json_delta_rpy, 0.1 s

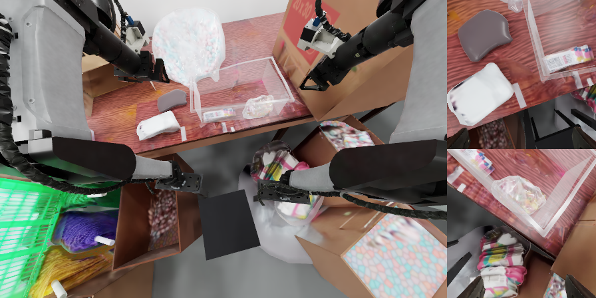R 294 -229 321, 46 23 -86, 77 -58 25, 73. L 273 271 317, 47 -1 -88, -1 -100 1, 93. Camera -83 -16 585, 41 9 -91, 10 -99 -5

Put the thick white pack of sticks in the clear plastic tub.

{"right": {"position": {"x": -3.0, "y": -1.7, "z": 1.0}, "rotation": {"roll": 0.0, "pitch": -0.1, "yaw": -0.6}, "grip": 0.77}}
